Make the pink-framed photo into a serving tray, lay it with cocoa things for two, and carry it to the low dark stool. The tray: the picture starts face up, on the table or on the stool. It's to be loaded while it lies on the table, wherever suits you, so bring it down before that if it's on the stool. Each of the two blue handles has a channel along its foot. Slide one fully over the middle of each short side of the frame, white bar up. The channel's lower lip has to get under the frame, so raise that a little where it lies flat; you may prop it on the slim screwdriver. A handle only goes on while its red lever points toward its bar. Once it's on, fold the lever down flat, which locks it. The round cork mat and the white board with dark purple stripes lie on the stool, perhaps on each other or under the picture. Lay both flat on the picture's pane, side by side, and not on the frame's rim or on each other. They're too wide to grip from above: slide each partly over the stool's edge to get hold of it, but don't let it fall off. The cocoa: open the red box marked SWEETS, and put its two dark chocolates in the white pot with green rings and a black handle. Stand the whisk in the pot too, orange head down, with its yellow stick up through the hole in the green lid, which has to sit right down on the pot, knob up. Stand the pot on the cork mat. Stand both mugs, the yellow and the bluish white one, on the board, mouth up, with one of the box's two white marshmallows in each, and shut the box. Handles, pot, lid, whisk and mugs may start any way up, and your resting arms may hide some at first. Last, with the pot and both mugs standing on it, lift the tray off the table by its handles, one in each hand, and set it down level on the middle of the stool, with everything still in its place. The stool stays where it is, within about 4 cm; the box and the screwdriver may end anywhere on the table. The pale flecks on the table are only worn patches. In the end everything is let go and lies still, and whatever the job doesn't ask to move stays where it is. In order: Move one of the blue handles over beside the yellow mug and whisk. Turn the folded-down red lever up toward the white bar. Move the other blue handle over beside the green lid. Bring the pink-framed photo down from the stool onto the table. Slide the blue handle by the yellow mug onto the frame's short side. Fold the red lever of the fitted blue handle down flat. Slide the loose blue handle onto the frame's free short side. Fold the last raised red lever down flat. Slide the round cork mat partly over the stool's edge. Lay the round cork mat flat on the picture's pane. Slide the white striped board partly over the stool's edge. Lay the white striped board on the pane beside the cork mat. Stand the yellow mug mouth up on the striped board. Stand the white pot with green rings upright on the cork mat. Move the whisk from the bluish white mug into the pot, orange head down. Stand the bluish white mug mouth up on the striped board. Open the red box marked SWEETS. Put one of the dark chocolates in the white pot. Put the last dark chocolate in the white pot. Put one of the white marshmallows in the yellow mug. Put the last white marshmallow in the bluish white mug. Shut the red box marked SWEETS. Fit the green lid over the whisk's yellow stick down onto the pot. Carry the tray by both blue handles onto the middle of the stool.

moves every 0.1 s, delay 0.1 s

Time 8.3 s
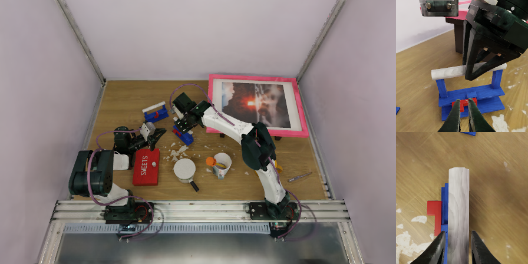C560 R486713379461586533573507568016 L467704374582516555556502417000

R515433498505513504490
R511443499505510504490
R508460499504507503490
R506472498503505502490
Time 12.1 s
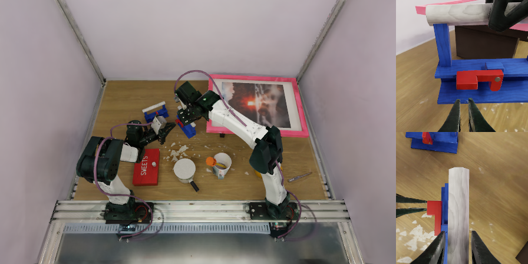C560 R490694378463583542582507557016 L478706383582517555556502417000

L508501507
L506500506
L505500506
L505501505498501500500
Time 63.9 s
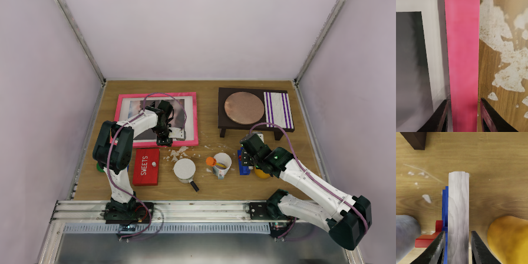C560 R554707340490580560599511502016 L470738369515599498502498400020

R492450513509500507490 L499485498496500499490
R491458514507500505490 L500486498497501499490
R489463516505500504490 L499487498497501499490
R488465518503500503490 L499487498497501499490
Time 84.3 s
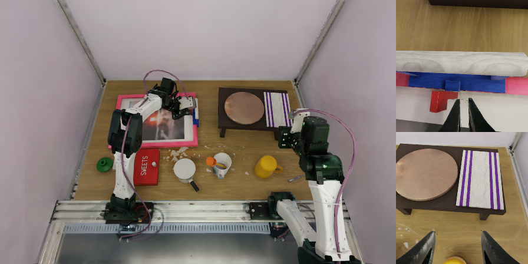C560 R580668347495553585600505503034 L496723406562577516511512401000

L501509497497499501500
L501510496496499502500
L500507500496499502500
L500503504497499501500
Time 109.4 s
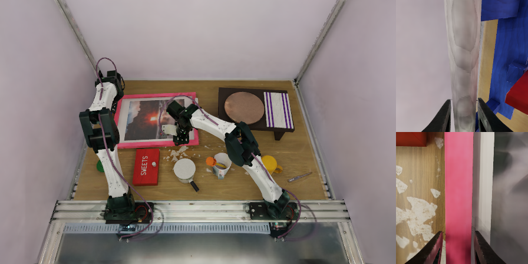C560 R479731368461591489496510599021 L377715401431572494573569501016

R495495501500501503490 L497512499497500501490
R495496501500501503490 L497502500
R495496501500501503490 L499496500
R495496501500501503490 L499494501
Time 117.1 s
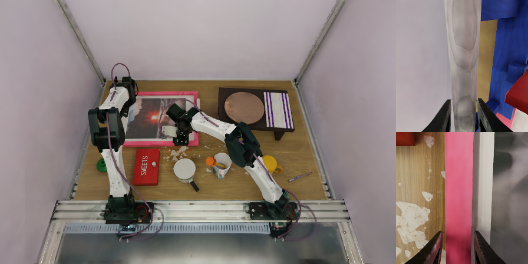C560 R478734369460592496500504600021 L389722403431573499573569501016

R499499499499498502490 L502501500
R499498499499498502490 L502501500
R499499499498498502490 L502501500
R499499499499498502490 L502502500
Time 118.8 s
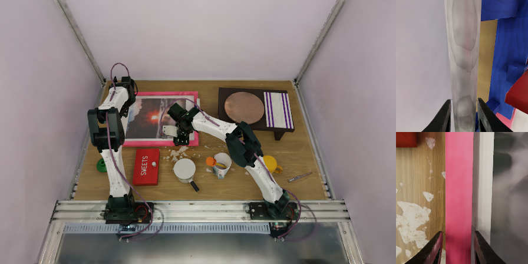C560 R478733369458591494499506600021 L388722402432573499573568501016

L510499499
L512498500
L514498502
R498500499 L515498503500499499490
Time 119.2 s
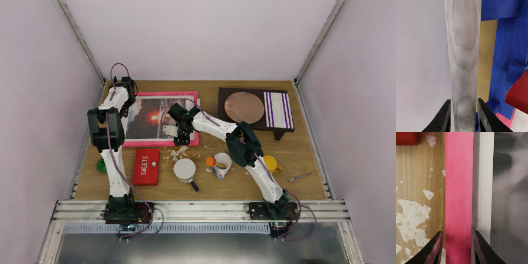C560 R479733369458591494498506600021 L388722401432574497573568502016

R497500500 L515498505
R497500500 L515498507
R496501500 L515500508
R496501500 L515501509
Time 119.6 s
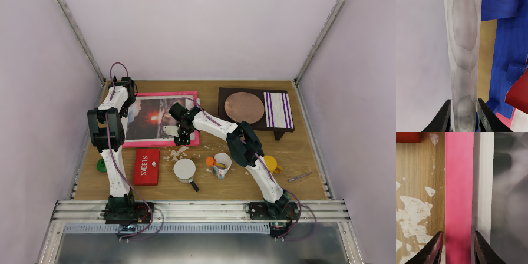C560 R479733369458590493496506600021 L388721400432574495574568503016

R496501500 L515501510
R495501500 L515501510
R495501500 L515501510
R495501500 L515502510
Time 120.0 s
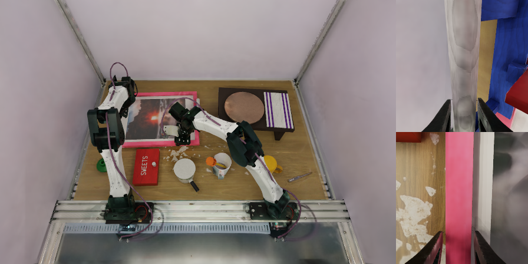C560 R479733369458590492496506600021 L389721400432574495574568503016

R495501500 L515502510
R495501500 L515502510
R495502500 L515502510
R495501500 L515502510
R495501500 L515502510
R495502500 L515502510
R495501500 L515502510502502499490
R495502500 L515502510502502499490
R495501500 L515502510502502499490
R495501500 L515502510502502499490
R495501500 L515502510502502499490
R495501500 L515502510502502499490
R495501500 L514501510502502499490
R495501500 L513501510502503499490
R495501500 L511500508502503499490
R495501500 L509499507502503499490
R495501500 L508499504502502499490
R495501500 L506498502502502499490
R495501500 L505498502502502499490
R495501500 L505497502502502499490
R495501501 L505496503502503500490
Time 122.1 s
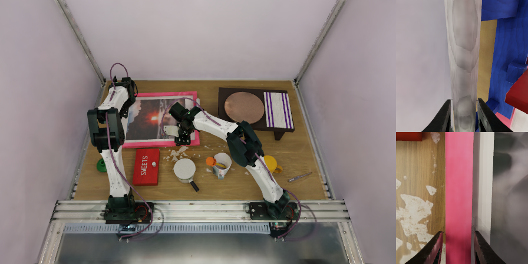C560 R480733368458591492495506600021 L389721399433574495574567503016

R495501501 L505496503502503500490
R495501501 L506495503502503500490
R495500501 L506494504502503500490
R495500502 L508494504502503500490
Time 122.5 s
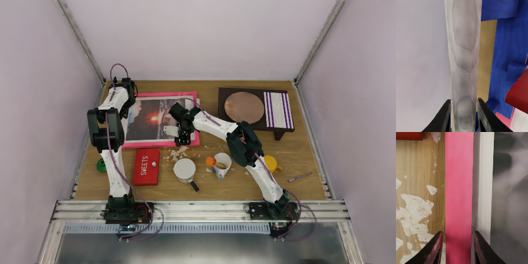C560 R480733368459591492495506600021 L389722399433574495574567503016

R495500502 L511494504502504500490
R495500502 L513494504502505500490
R495500502 L515494504502505500490
R495500502 L515494504501505500490
R495500502 L515494504501505500490
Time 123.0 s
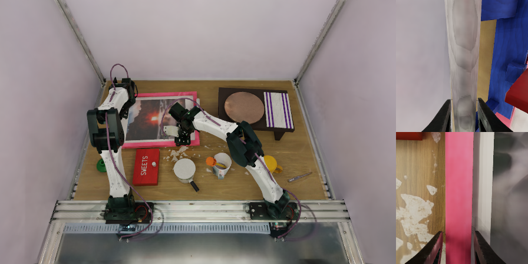C560 R480733368459591492495506600021 L389722399433574496574567503016

R495500502 L515494504501505500490
R495500502 L515494504501505500490
R495500502 L515494504501505500490
R495500502 L515494504501505500490
R495500502 L515494504501505500490
R495500502 L515494504500505500490
R495500501 L515494504500505500490
R495500502 L515494504500505500490
R495500502 L515494504500505500490
R495500502 L515494504500505500490
R495500502 L515494504500505500490
R495500502 L515494504500505500490
R495500502 L515494504500505500490
R495500501 L515494504500505500490
R495500502 L515494504500505500490
R495500502 L515494504500505500490
R495500502 L515494504500505500490
R495500502 L515494504500505500490
R495500501 L515494504500505500490
R495500502 L513494505501505500490
R495500502 L512494505501505500490
R495500502 L509494505501505500490
R495500502 L506495505501505500490
R495500502 L502495505501505500490
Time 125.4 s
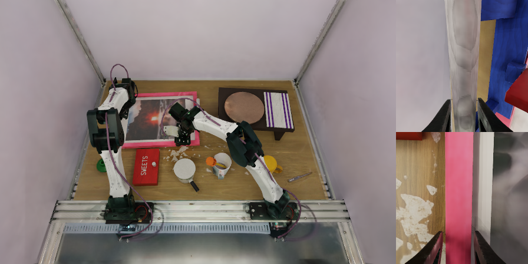C560 R480733368459591492496506600021 L389722399433574497574567503016

R495500502 L498495505501505500490
R495500501 L495496504501505500490
R495500502 L491496504500504500490
R496500500499502499490 L488496504500504501490
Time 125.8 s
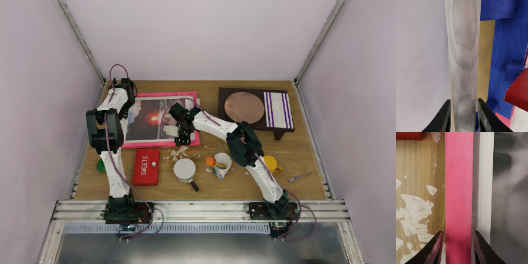C560 R480733368459591492496506600021 L389722399434575498575566503016

R498500498498502499490 L485497503500503502490
R498497499497502499490 L483497503500503503490
R498495499496502499490 L480497501499503504490
R497492500495502499490 L478498501499502505490
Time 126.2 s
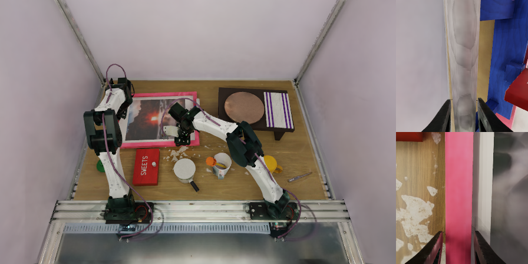C560 R479733368459591492496507600021 L388722399437577500577563502016

R498490502495502499490 L475498500499502506490
R499490502496502499490 L474498500499501507490
R501490503496502500490 L473498500499501507490
R503490502497502500490 L473499499498500507490
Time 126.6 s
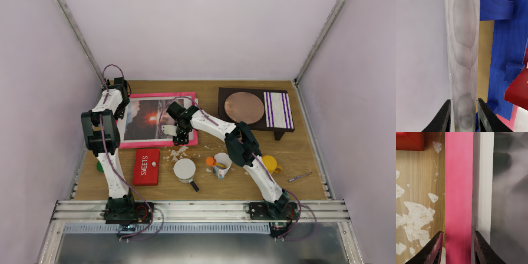C560 R477732368459591490495508600021 L385722399438579501579562500016

R503491502497503500490 L471500498498499508490
R504491502497503500490 L469500495497498508490
R504491502497503500490 L467501493496497509490
R504491502497503500490 L469498496495497509490
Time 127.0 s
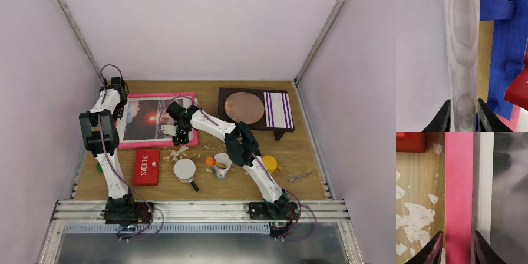C560 R477732368459591490495509600021 L385722399440580502580560499016

R504491502497502500490 L469495498494496510490
R504492502497502500490 L468492501494495510490
R505493503498503499490 L468490506495495511490
R506497505499503499490 L469492509496495512490
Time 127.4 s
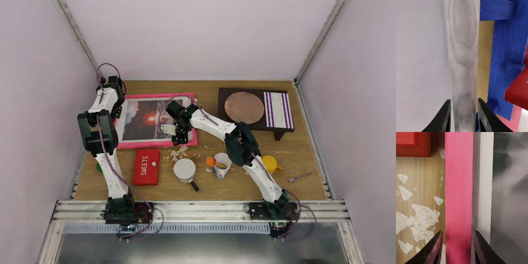C560 R477730367458590488495511599021 L383721399442582499582558497016

R507500505 L470495508497495513490
R507501504 L470497505498495514490
R507502503 L470497503499495514490
R506503503501501497490 L470497502499495514490
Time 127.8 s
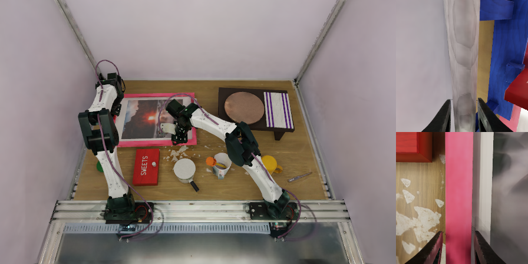C560 R476729368457589487496512599021 L383720401443582498582557497016

R506503503501501497490 L470497502499495514490
R506503503501501497490 L470497502499495514490
R506503502501501497490 L471496502499495514490
R506503502501500497490 L472493501499496514490
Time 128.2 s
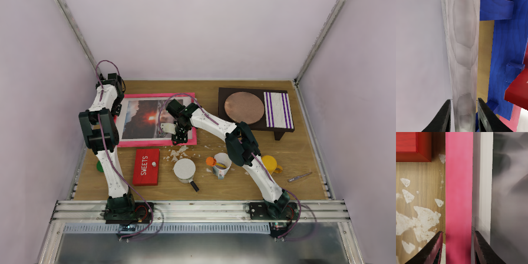C560 R476729368457589487496512599021 L383721401443582497582557496016

R505503502 L474491500500496514490
R505503501 L477490499500496514490
R505503501 L480490498500497513490
R504502501 L483490498500497512490
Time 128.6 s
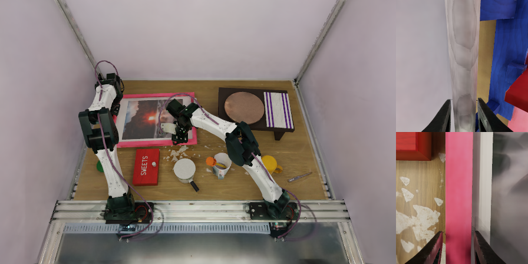C560 R477729368457589487495512599021 L380721402441581496581559497016

R504502500 L486490498500498510490
R503502501 L492490498500498508490
R502502501 L498491499500500505490
L505495498
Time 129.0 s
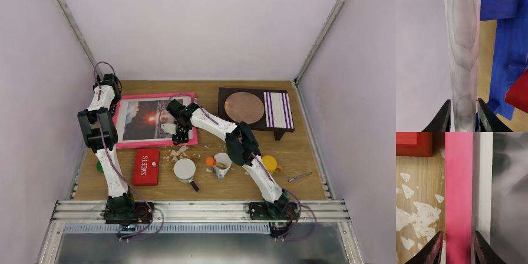C560 R477729368458590487495512599021 L374720402433574495574567501016

L509499497498502498490
L509500497498502497490
L508500496498502497490
L508500497498502497490
L508500497498502497490
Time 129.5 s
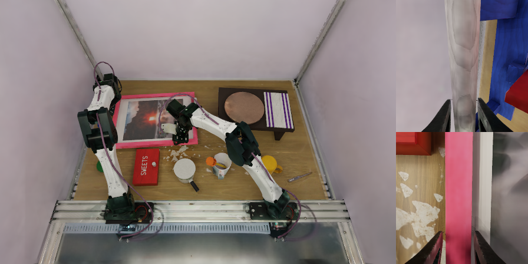C560 R477730368459590488495511599021 L373719401432573494573569501016

L507500498499502497490
L505500498500501497490
L503499499
L501498499
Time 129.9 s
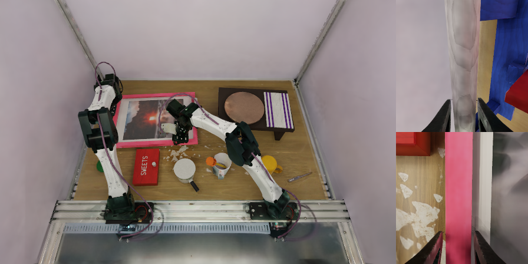C560 R477729368458590488496512599021 L374719401433574494574567500016

hold
hold
hold
hold
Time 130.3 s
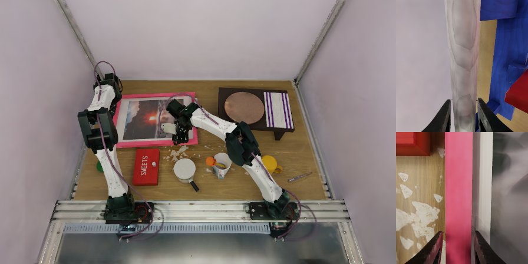C560 R477730368458590488496512599021 L375719401434575495575566500016

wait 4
L499501500500500501490
L498501500500500502490
L501502501
L504502503501500503490
L508503503502501504490
L511505503501501504490
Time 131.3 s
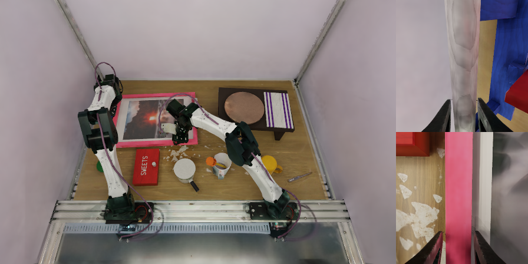C560 R477730368458590488496512599021 L375720400434575494575566499016

L513503503502501504490
L513500504502500503490
L513500504502499502490
L513499504
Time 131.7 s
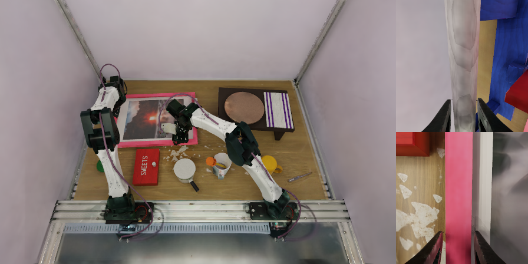C560 R477730368458590488496512599021 L379721401432573495574568498016

R502500498499500500490 L510499503
R503499497498500499490 L507499503
R502496498 L504499503
R501494499497500500490 L502499503
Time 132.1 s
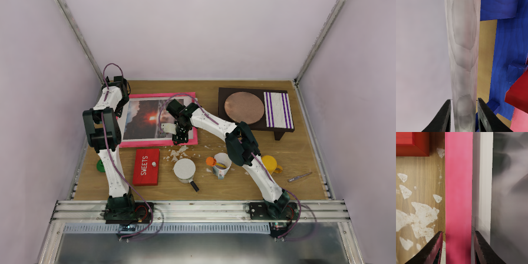C560 R477730368458590488496512599021 L382721401432574495574568498016

R501493500 L501499504
R501493500 L501499504
R502494500 L502499504
R502495500 L502499504
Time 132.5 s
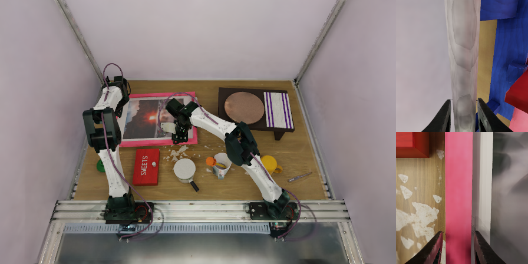C560 R477728368459590487496512599021 L382721401432573495573568499016

R501496501499500501490 L502500504
R499498503501500502490 L501500504
R499501503 L501501504
R499503503503500502490 L500501503
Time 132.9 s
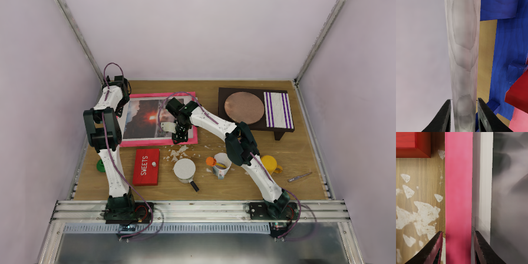C560 R477728368459590487497513599021 L382721401432573494573568498016

R499506501503500501490 L500501502
R500507500503500501490 L500501502
R501503498
R501501496
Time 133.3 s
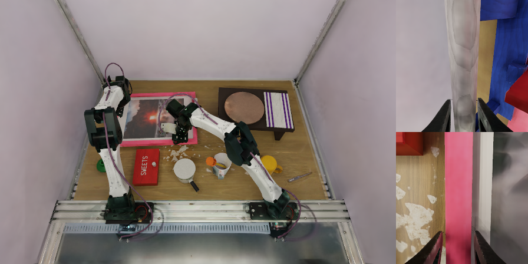C560 R477731370459591490497510599021 L382721401431572495573569500016

R502498494 L500499500
R502497494 L501499499
R502497493 L505500499500502499490
R502496493 L508500499
